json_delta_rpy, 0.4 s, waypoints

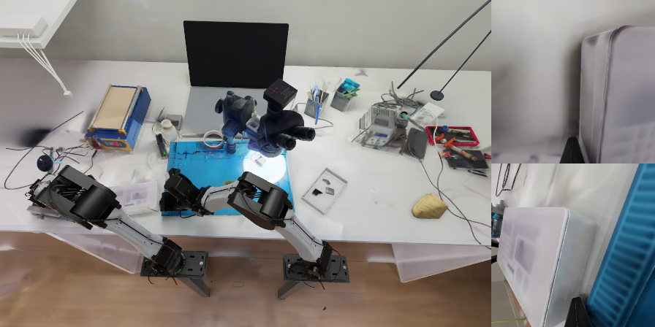R 209 310 20, 18 77 -61, 34 -63 -70, 0. L 165 517 18, 16 -18 -97, 18 -96 21, 0. Camera -171 4 928, 52 1 -85, 3 -100 1

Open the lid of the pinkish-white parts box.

{"right": {"position": {"x": 7.0, "y": 5.0, "z": 8.5}, "rotation": {"roll": 0.8, "pitch": -1.0, "yaw": -1.1}}, "left": {"position": {"x": 3.1, "y": -7.6, "z": 3.6}, "rotation": {"roll": 0.5, "pitch": -0.4, "yaw": -0.5}}}
